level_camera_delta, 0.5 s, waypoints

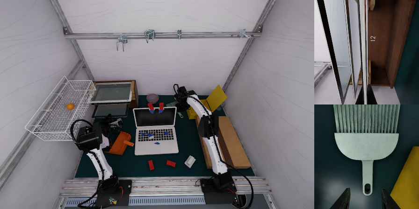R 189 824 665, -5 96 26, 90 -6 42, 43. L -364 775 580, -2 -3 100, 0 100 3, 5. Camera 890, 0 75 66, 100 0 0

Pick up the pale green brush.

R501502503500500499499 L500500500500500500496
